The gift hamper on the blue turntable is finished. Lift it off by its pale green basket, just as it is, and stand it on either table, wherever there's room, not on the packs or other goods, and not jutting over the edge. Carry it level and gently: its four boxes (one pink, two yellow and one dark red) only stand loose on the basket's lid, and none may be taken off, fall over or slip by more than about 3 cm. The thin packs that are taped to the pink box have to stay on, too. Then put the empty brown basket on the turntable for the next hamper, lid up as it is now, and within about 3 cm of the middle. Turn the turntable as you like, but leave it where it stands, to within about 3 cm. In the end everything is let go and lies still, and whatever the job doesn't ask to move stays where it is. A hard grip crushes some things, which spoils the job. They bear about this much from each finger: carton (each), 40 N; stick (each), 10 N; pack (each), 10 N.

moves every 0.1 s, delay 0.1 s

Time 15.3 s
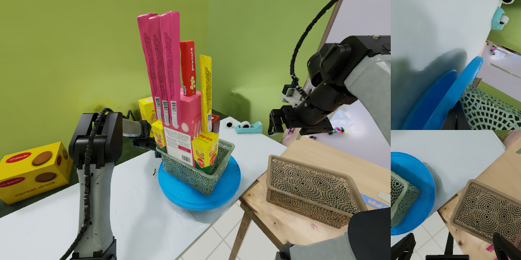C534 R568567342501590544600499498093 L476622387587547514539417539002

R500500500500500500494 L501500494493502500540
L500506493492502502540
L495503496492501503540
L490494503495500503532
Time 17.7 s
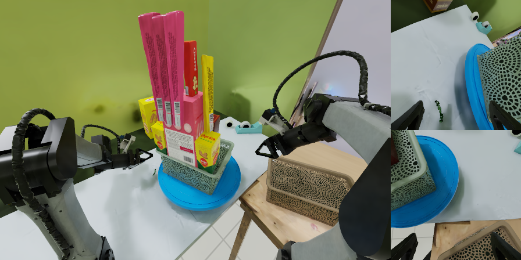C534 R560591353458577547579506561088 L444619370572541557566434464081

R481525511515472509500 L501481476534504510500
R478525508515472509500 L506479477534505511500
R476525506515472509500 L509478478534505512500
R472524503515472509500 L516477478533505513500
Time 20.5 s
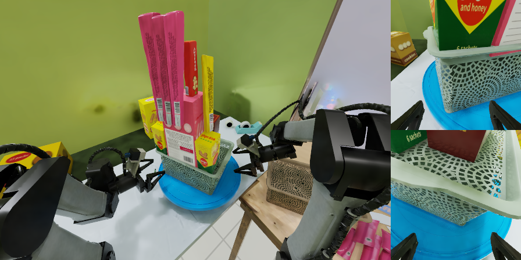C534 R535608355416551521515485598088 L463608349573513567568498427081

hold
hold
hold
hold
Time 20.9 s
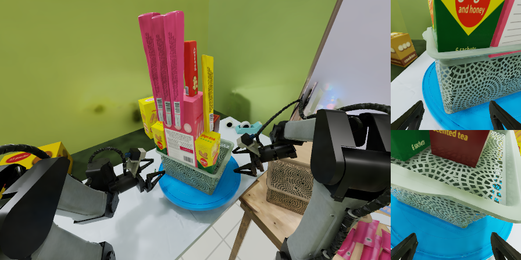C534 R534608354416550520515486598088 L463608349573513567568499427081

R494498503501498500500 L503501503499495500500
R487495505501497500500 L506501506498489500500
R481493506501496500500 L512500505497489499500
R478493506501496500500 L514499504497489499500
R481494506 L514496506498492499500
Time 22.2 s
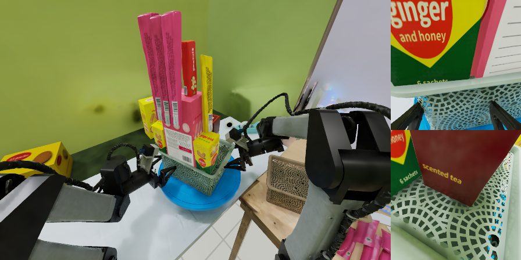C534 R524604357414550515509486599088 L472605351566515574574501433082

R480491489500494507500 L528492482501518496500
R478491488499493508500 L530492480501519496500
R477490487499493508500 L532492478501521496500
R477490487499493508500 L532492478501521496500
R477490487499493508500 L532492478501521496500
R477490487499493508500 L532492478501521496500
R477490487499493508500 L532492478501521496500
R477490487499493508500 L532492478501521496500
R477490487499493508500 L532492478501521496500
R477490487499493508500 L531492478501521496500
R477490487499493508500 L532492478501521496500
R477491486499495509495 L531492479502524496495
R477493486498498510495 L529492479503526496495
R476493484499500510495 L529490481504530496495
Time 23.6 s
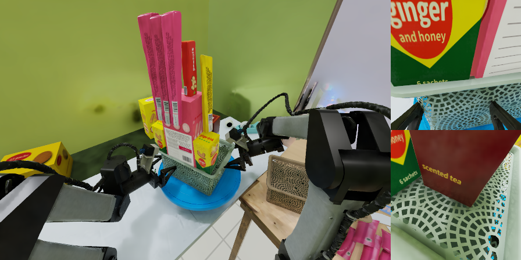C534 R524604356415550516510486598088 L472605351567514573574501433082

R476491484499501511505 L529489482504531496505
R476490484500500511500 L528487482505531496500
R475489483500499511500 L528486483506530496500
R475488482501497511500 L527483483507528497500
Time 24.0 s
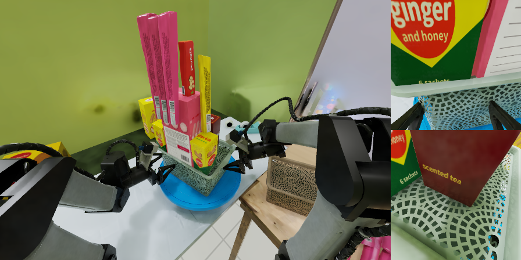C534 R524604355416549523518485597088 L472605354573514567568500427080

R474486481501495512500 L526480483509525497500
R473483486500491513500 L526472480511522497500
R472479490500489514500 L525464478514519497500
R470475492499487514500 L524461477514519497500
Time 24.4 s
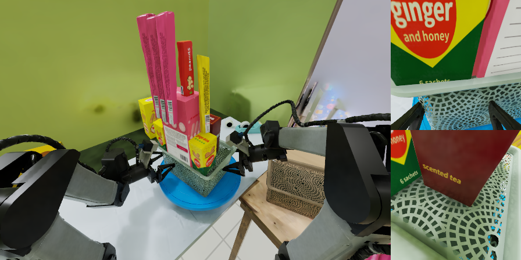C534 R524604353417549526522485596087 L472605355576514564564500423080

R469472492499487515500 L524457477515518497500
R468471492498487516500 L525455477516519497500
R469472491498488516500 L526454478516520497500
R468472491497488516500 L525453478516519497500
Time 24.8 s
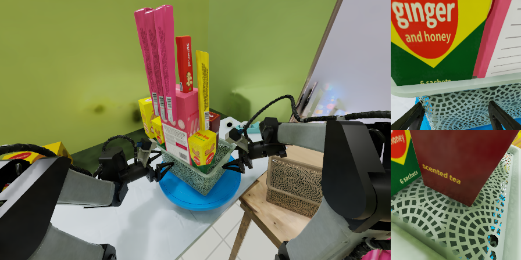C534 R523601354416549524519486597087 L471603354574514565566499425079

R468472491497488516500 L523451479516518497500
R466471492498487515500 L522450478516518497500
R465471493498487515500 L521450478517518497500
R464473492498487515500 L521453477517518498500
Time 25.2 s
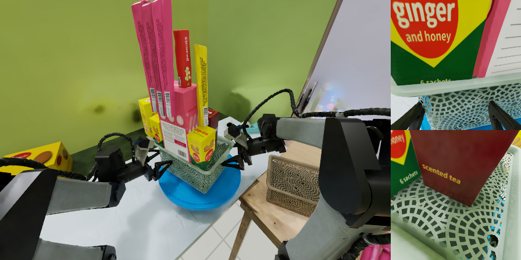C534 R522598355416550521517487598087 L469600354573514567568498427079

R464475491498488516500 L521457476516519498500
R464476491498488516500 L522459475516520498500
R465478491498488515500 L524461476516520498500
R464478491498488515500 L524464475516520498500
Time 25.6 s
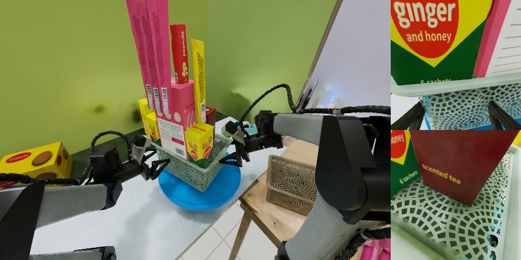C534 R519596355415550518514488598087 L467598353570514569570498429079

R464479490498488515500 L524466474516520498500
R465479489499489515500 L525467474516521498500
R466480489498489515500 L526468474516521498500
R468481489498490515500 L528469475516522498500
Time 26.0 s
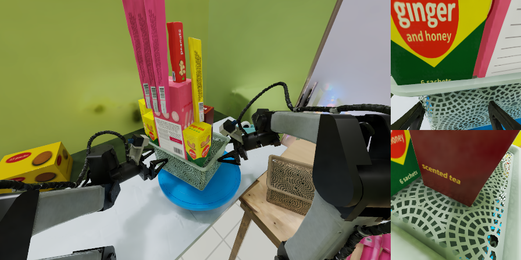C534 R518595356415550517512487598087 L466597352569514571572499430079

R469481488498490515500 L528469475516522498500
R469481488498490515500 L529468475516522498500
R469481488498490515500 L529468475516522498500
R469481489498490516500 L529468475516522498500
R469481489498490516500 L529468475516522498500
R469481489498490515500 L529468475516522498500
R466481490498489515500 L526470473515522498500
R462481491498489515500 L522472472514522498500
R455481492498488514500 L516474469513521498500
R450481492498487513500 L513475467513521499500
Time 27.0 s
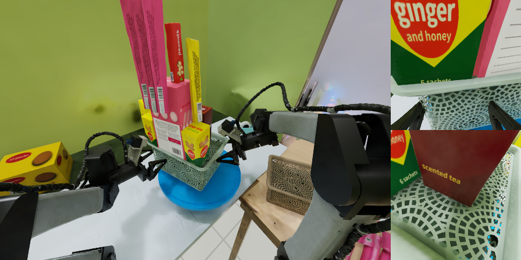C534 R516596356415550515510488599087 L464597352568514572573498431079

R442481493498485513500 L507477465512520499500
R437481493498484512500 L503478465511520499500
R431482492498483512500 L499474466513520500500
R428482490498483512500 L496470468514521500500
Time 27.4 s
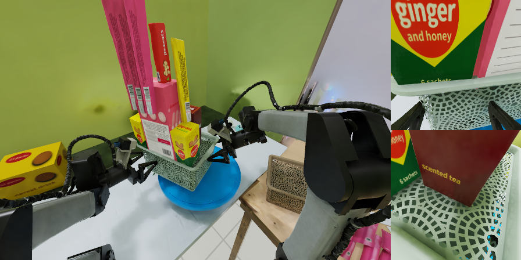C534 R506596357414550509504489599086 L455597349563515576577497436079

R439482489499485512500 L506469472515523501500
R438482487498484511500 L506468473515522500500
R434482485498482511500 L504467473515520500500
R435482484498482511500 L505468473515520500500
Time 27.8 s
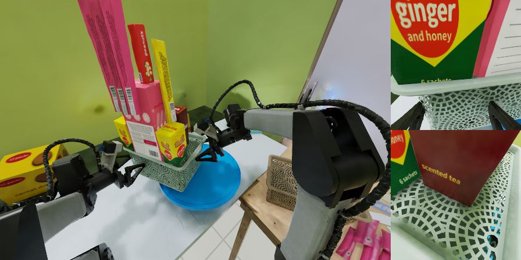C534 R495596357414552502497491600086 L444598346558515580581495442079

R433484481497481511500 L503469474515518500500
R431486478496480510500 L502470475515517499500
R435486476496480510500 L505470476514517499500
R433486474495479510500 L503470478514516498500
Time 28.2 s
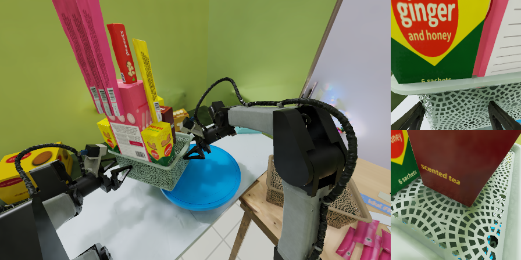C534 R483596359415553494488491599086 L433597343550515585586496450079

R432486471494478509500 L502471479513515496500
R434485470495479510500 L505473481513516495500
R432486467495478510500 L502474482513514495500
R431486464494478509500 L499472483513512496500
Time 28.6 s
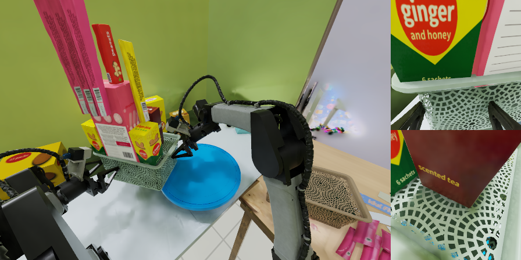C534 R471597360417555486479494598085 L423597340542515590591498458079

R439484464494480510500 L506471485514513496500
R448485462494482511500 L513471488514515497500
R446486462495481511500 L511473490514514497500
R434485463496479511500 L500473490514511498500
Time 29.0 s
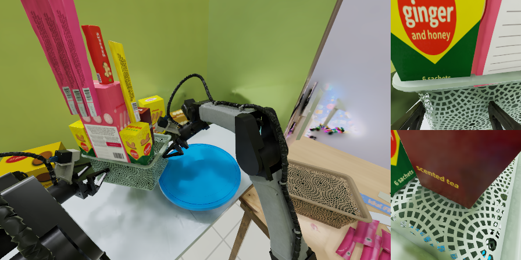C534 R462598361420557479473497596085 L415596338535516592594500465078

R437484463497479513500 L502473491514511498500
R444484461497481513500 L507474493514513498500
R448492462498482513500 L514489493513513495500
R442499464500481515500 L511502492513512494500
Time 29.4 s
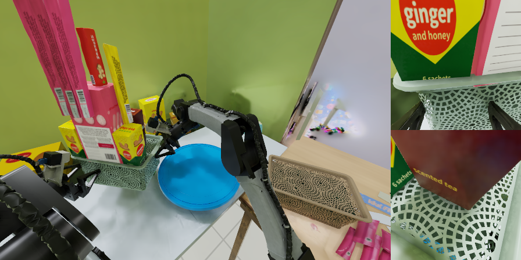C534 R454600363422557475467496594084 L408596337529516594595504470078

R444499464500481516500 L513503492513512494500
R450507463499482515500 L519505494514513493500
R456511462498484515500 L523505495514513493500
R459504463498485516500 L525500496514514493500
